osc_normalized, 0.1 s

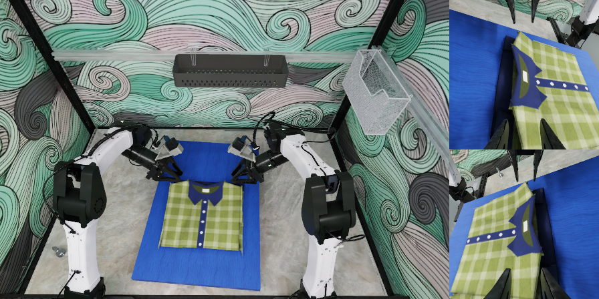R 351 -92 187, -15 83 -54, 93 -7 -36, 33. L 362 96 174, -25 -83 -50, -94 8 34, 33. Camera -117 -55 885, 64 0 -77, 0 -100 1

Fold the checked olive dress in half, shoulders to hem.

[-0.031, -0.057, 0.032, -0.048, -0.024, -0.058, 0.27, -0.042, 0.063, 0.040, 0.046, -0.027, 0.075, 0.27]
